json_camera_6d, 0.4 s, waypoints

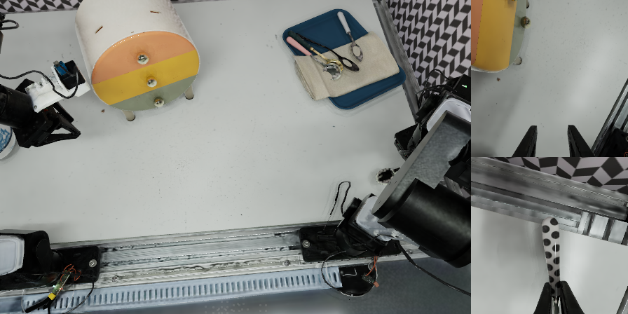R 395 11 730, 28 32 90, 34 85 -41, 11. L -307 -56 610, 38 18 91, 54 76 -37, 31. Camera 713, -1 -42 -91
{"right": {"position": [0.395, 0.011, 0.730], "rotation": [0.898, -0.421, -0.126, 0.340, 0.847, -0.408], "gripper": 0.011}, "left": {"position": [-0.307, -0.056, 0.610], "rotation": [0.756, -0.626, -0.190, 0.535, 0.759, -0.370], "gripper": 0.031}}

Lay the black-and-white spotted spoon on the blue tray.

{"right": {"position": [0.377, -0.153, 0.779], "rotation": [0.863, -0.494, -0.106, 0.421, 0.818, -0.392], "gripper": 0.004}, "left": {"position": [-0.307, -0.056, 0.609], "rotation": [0.756, -0.626, -0.190, 0.535, 0.759, -0.370], "gripper": 0.030}}
